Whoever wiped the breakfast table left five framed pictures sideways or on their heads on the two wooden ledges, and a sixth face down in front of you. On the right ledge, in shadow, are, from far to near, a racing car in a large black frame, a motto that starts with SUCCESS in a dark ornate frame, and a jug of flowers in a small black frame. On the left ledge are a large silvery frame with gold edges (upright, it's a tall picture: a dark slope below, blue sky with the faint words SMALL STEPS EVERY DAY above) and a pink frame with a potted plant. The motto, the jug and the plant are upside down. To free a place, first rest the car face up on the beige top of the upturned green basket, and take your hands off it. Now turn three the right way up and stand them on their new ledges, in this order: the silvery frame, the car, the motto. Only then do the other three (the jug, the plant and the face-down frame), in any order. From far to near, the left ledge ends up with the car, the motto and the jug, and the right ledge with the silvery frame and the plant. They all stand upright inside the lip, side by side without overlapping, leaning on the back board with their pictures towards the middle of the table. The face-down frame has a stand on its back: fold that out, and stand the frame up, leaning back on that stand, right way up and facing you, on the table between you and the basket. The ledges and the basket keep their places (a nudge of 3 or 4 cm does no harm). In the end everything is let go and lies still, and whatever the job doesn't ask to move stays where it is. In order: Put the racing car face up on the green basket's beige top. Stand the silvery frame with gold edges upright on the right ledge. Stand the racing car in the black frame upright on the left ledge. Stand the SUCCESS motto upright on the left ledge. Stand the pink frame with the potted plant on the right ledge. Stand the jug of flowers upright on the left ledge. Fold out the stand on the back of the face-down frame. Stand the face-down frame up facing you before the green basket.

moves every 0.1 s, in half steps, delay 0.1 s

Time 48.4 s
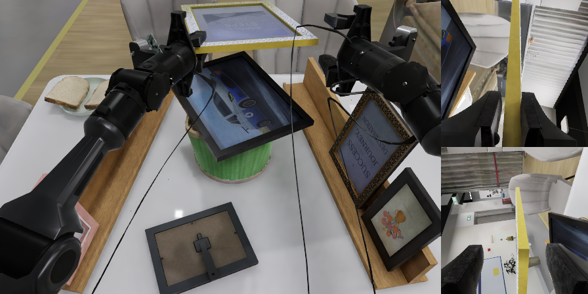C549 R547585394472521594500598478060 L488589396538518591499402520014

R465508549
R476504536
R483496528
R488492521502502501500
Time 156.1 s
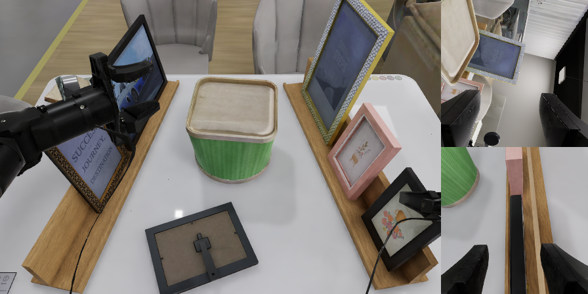C549 R591635335469567567594530514050 L468589361570512570499402519054

R492514504
R493510502
R496504500
R496502500
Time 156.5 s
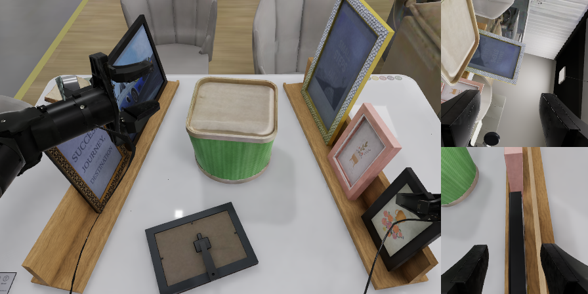C549 R590637335468567567594530514050 L468589361570512570499402519054

R496502500
R496502500
hold
hold
hold
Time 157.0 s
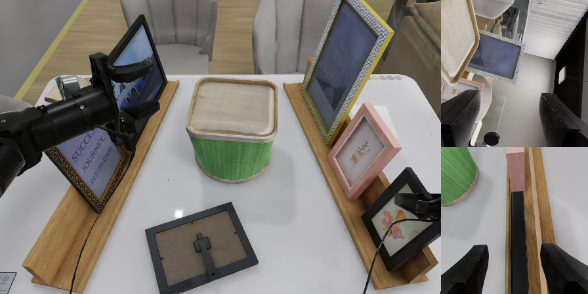C549 R589637335468567567594530515050 L468589361570512570499402519054

hold
R504502500501500492500
R510504502501502485500
R508500501502500482500
R507494498503500480500
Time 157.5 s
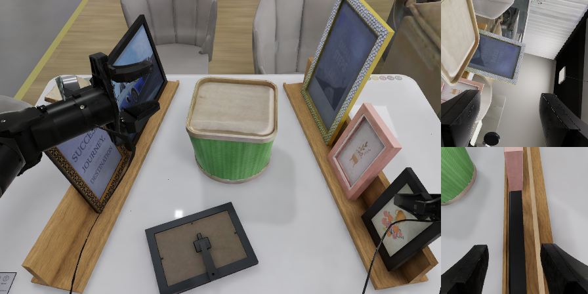C549 R590638336471568567595527514050 L468589361570512570499402519054

R503492497504500484500
R503494497503500491500
R504496500502500494460
R504496500501500496460
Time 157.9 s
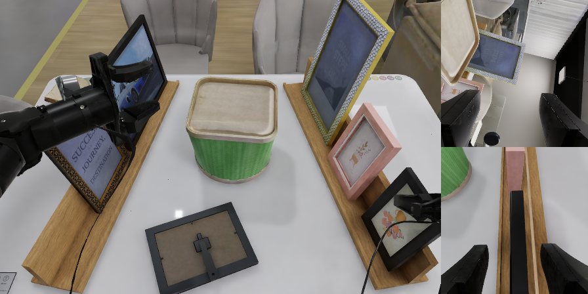C549 R590638336474569567597521515042 L468589361570512570499402519054

R504494500501500496465
R504494500501500496485
R504494500501500496488
R504494500501500496488
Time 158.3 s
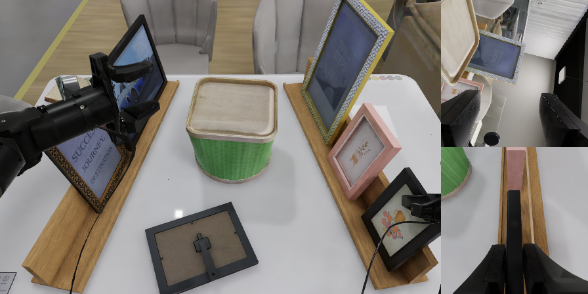C549 R590638335475570567597521515013 L468589361570512570499402519054

R504494501501502498488
R502492501 L500500500500500500506
R500488500 L498500499499500502506
R497478501 L496500499
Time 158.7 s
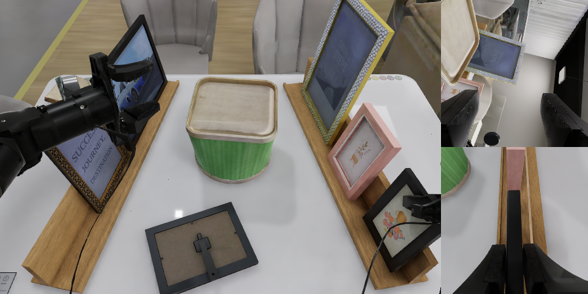C549 R590638335475570567597519515013 L468589361570512570499402519058

R496468500499500502490 L496500499
R489454502 L495500496
R481444499 L495500496
R467440503500500511490 L493498495
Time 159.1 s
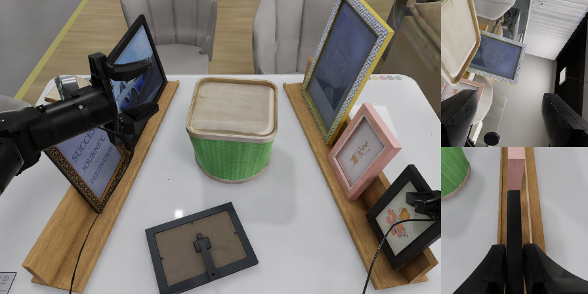C549 R590634335476571567597519515013 L468589361570513570499402519059

R459438506500502517490 L493498495
R448438513499504525490 L492498493
R443440517498504529490 L492498493
R434442523498504535490 L492498493
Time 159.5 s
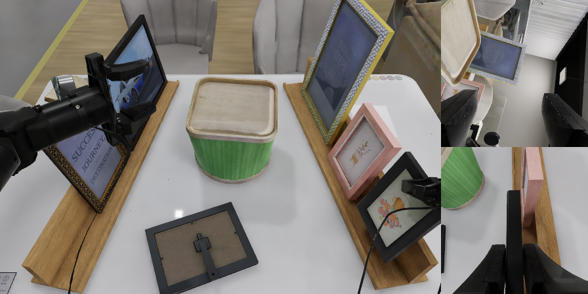C549 R584625336471569566595527514013 L466589361570513570499402519059

R429442525496504539490 L493500491
R425442530494506545490 L493500491
R424442534495508549490 L495500492
R445460529495506537490 L496500492
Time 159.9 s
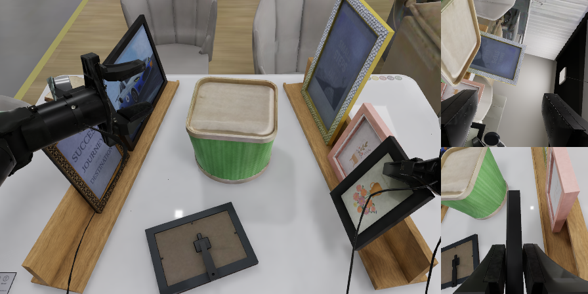C549 R573617339460565565589544511013 L465589361570513570499402519059

R444462531495506537490 L496500492
R436458534496506541490 L496500492
R445462529497506537490 L496500492
R441456534496506541490 L496500492
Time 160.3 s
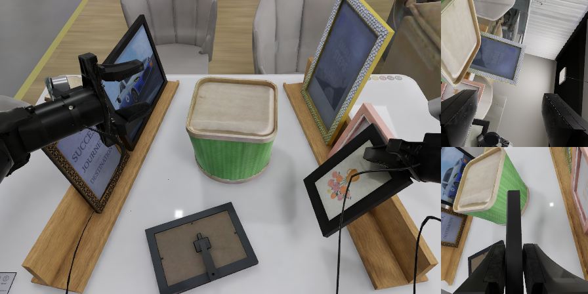C549 R563612342450559563580560507013 L464589360570513570499402519059

R439452539495508543490 L496502494500498500500
R446456536497508537490 L498500495
R443454539496508541490 L498500495
R437450543497510544490 L497500497
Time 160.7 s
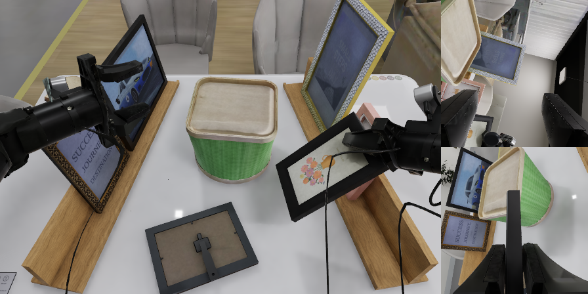C549 R554608346441552562568574502013 L464589360570513570499402519059

R448454538497510537490 L497500497
R443450539496510541490
R437446543495510543490
R448452536497508537490
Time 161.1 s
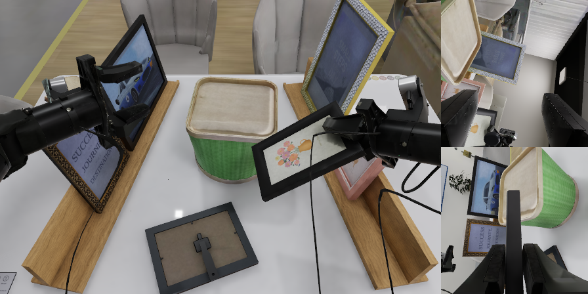C549 R544604351435544562553584496013 L464589359570513570499402519059

R445450539496510541490 L499500502
R441446540495510543490 L501500503
R452450533498508535490
R447450534495508537490 L505500504
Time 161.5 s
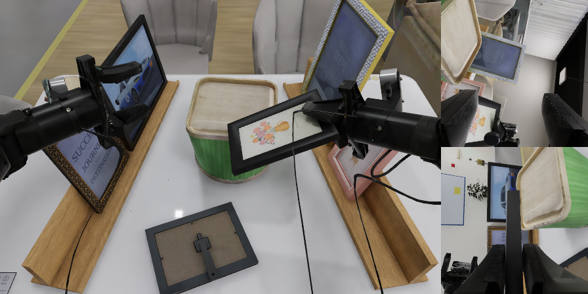C549 R534600358430534564534593489013 L464589359570513570499402519059

R445448533495506537490 L509500503
R455452528496506533490 L507500505
R459454523497506531490 L513500505
R463454520499504527490 L516500504
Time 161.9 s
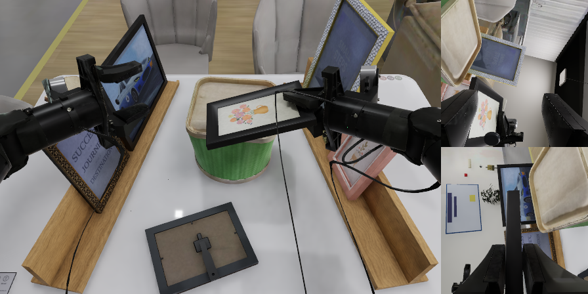C549 R528598363429528565522596483013 L464589360569513571499402519059

R461452518499502527490 L517500506
R468452512500502523490 L513498505
R472452507501502520490 L514500507
R475452504504500518490 L514500507
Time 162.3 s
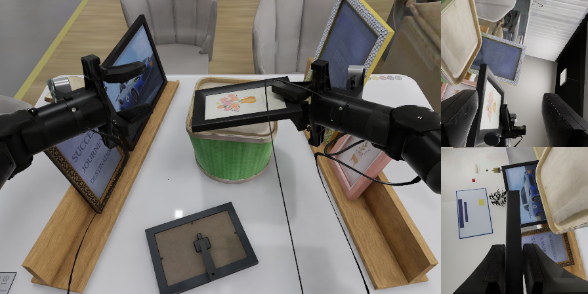C549 R523597367428523566512597479013 L466589360569514571500402519059

R478452502505500517490 L516498508
R478452501505500517490 L514500509
R479452499505500515490 L514500509
R477450498505498515490 L514500509
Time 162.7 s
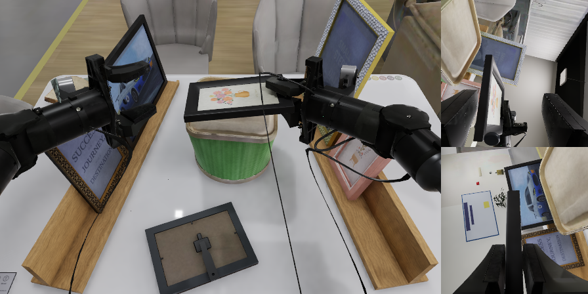C549 R520597369429521567506597477013 L467589360569513571500402519059

R481452495505498515490 L512498509
R486452493507496511490 L510498508
R490454488507496509490 L508498507
R492454486508496507490 L507498505
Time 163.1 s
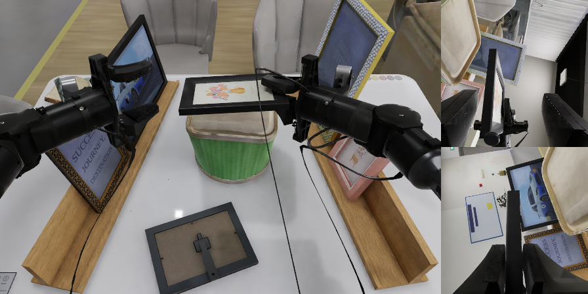C549 R518596370429519567503597475013 L468589360569513571500402519059

R492454486508496507490 L507500505
R492454486508496507490 L507500505
R492458486506496507490 L505500504
R493466485505496504490 L503498503
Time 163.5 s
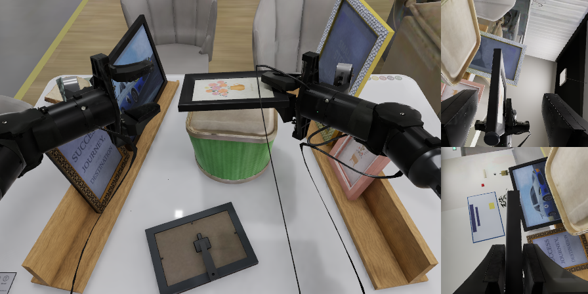C549 R518594371429517568501597476013 L469589361569513571499402519059

R494478487504496501490
R496490492
R497498497
hold
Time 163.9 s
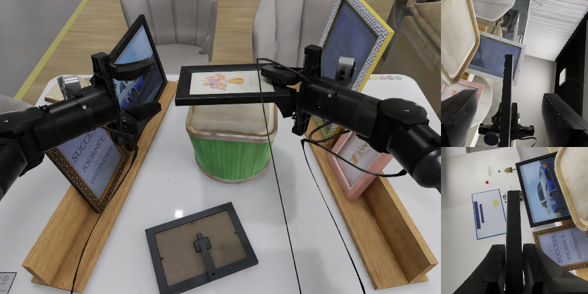C549 R517590369427514567500598478013 L469589361569513571499402519059

R500504500
R502504501
hold
hold
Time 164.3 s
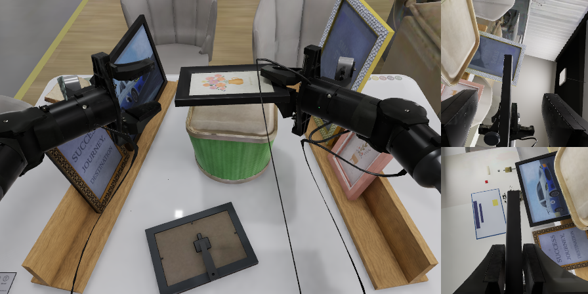C549 R517590369427515567500598478013 L469589361569513571499402519060

L516502502
L535502504501500496500
L550504510
L553502513
L544502514501500498500
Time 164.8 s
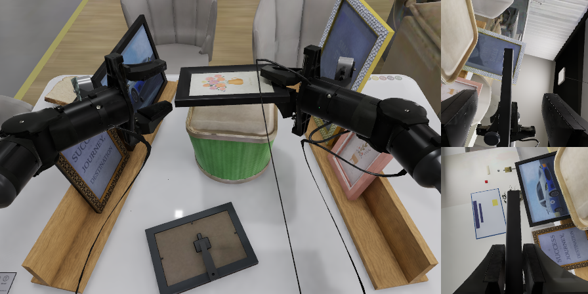C549 R517590369427515567500598478013 L475589362570512571498402519060

L536500511
L529498508
L525498507502502501500
L520496503
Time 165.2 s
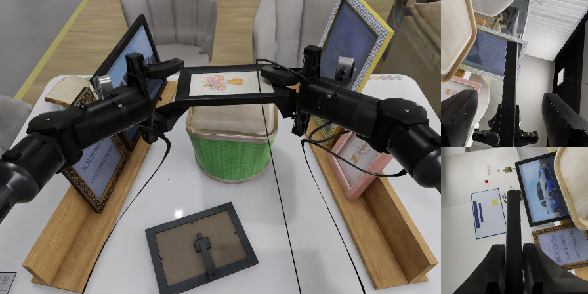C549 R517590369427515567500598478013 L481591364570512571497402520060

L516496502
L515496501
L515498501501502503500
L517498500
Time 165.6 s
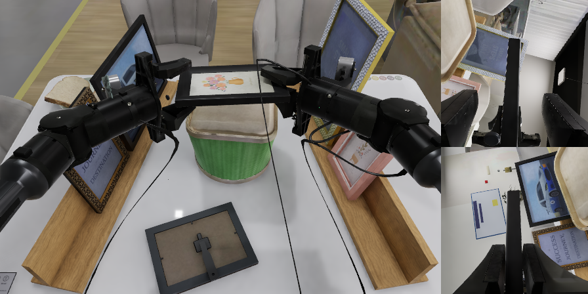C549 R517590369427515567500598478013 L484591366570512570497402520060

L513498499
L508496496
L504494495
L501492496502502501460
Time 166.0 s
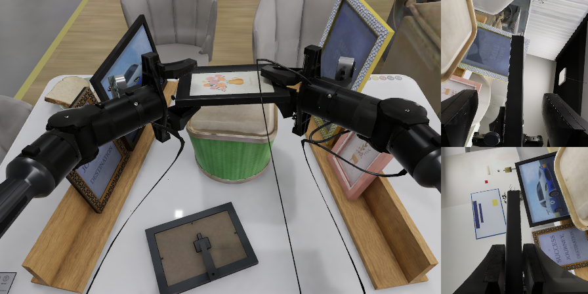C549 R517590369427515567500598479013 L486592366570513570497402520059

L500492494502504501460
L500494494501504503460
L500494494501504503473
L500496494501504503487
